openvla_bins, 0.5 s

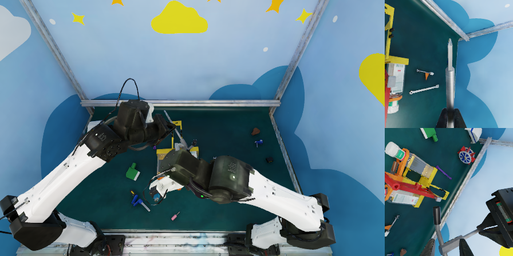R -47 105 575, -39 -11 91, -49 -82 -31, 25. L -71 -3 651, 61 -13 78, 60 -57 -56, 6. Camera 871, 0 -63 -78

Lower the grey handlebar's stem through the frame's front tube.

130 127 141 127 135 127 72 128 128 128 128 128 128 0
